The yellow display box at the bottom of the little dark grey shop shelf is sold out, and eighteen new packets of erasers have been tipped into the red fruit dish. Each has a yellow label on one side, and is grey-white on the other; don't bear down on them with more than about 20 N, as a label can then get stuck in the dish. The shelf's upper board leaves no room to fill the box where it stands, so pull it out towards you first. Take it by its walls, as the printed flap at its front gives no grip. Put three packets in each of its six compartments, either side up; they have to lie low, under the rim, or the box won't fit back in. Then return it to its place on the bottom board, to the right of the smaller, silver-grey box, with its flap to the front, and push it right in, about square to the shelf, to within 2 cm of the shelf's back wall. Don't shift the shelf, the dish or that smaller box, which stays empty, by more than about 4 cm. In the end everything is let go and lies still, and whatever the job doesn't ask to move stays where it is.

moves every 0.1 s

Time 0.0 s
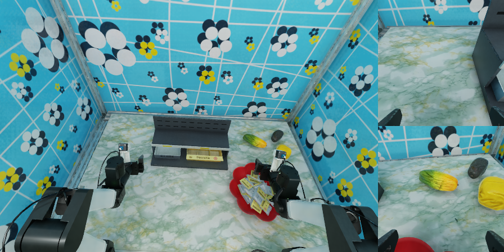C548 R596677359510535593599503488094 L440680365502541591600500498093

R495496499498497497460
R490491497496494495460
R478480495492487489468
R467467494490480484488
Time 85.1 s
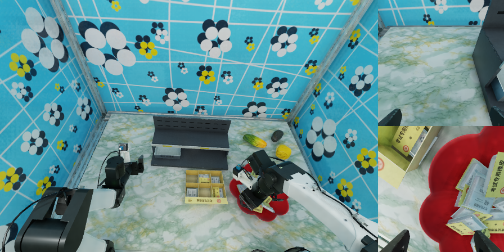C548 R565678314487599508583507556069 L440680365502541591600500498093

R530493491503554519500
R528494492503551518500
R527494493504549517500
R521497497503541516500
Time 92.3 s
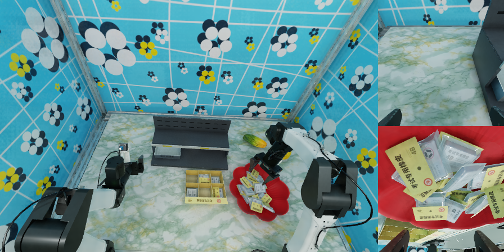C548 R577677338466590473554496416069 L440680365502541591600500498093

R493499511503501502500
R495499509503500502500
R497499506
R499500503
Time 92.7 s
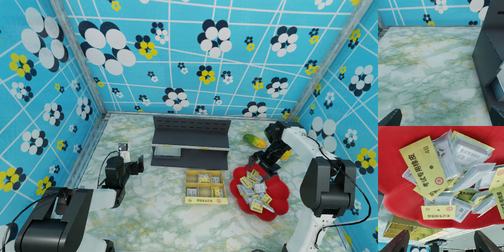C548 R576677340465590476554499416069 L440680365502541591600500498093

hold
hold
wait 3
R496507499500500501500
R492513498
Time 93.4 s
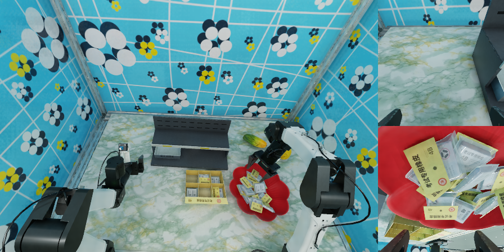C548 R575677341464591477554500416069 L440680365502541591600500498093

R489520496500501502500
R488524492
R489524493
R491522494
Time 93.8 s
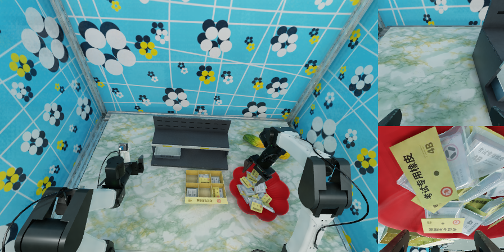C548 R572684339463590476554500416069 L440680365502541591600500498093

R492519495
R493517495
R496511496
R498506496
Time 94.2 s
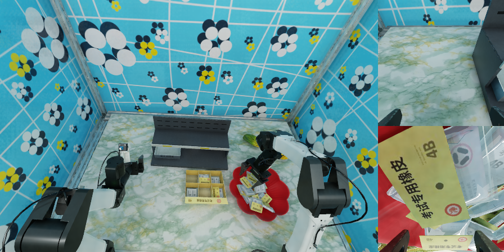C548 R570688338463590477554501416069 L440680365502541591600500498093

R500503495
R501503494
R501503494499501500495
R501503494499501500495
